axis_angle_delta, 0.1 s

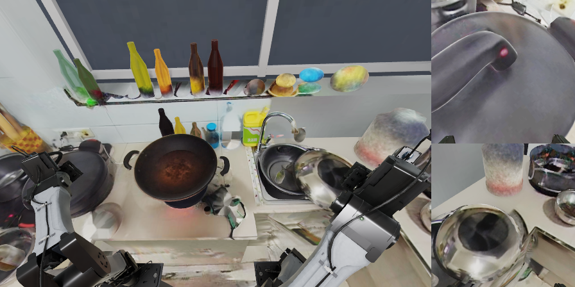R 144 -453 399, 57 -70 -43, -77 -64 0, 69. L 277 548 251, 54 61 -58, 79 -61 8, 71. Camera -104 -49 812, 69 1 -72, -1 -100 -3

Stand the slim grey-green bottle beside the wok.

right position: 0.0 0.0 0.0; rotation: 0.15 0.51 0.85 0.2; gripper: 7.0
left position: -2.3 1.1 -0.9; rotation: -0.48 0.35 0.81 2.0; gripper: 7.0
